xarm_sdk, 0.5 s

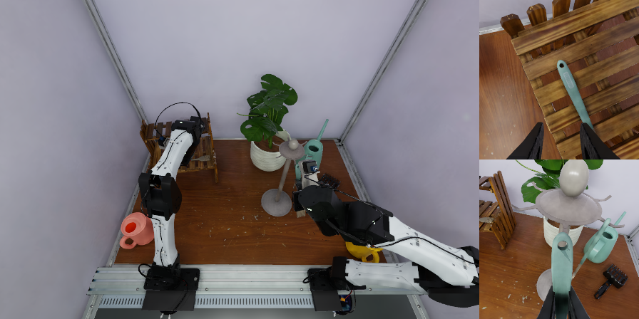R 219 -133 357, 90 14 -41, 20 -98 10, 13. L 431 318 199, 16 47 -87, 97 -25 4, 38. Camera -116 52 883, 63 0 -78, 0 -100 0
right.set_servo_cartesian([218.7, -132.9, 356.6, 166.2, -65.2, 24.0])
right.set_gripper_position(121)
left.set_servo_cartesian([430.5, 317.8, 198.9, 177.1, -29.7, 76.6])
left.set_gripper_position(355)

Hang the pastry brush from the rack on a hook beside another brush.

right.set_servo_cartesian([227.4, -132.2, 349.1, 166.2, -65.2, 24.1])
right.set_gripper_position(0)
left.set_gripper_position(358)
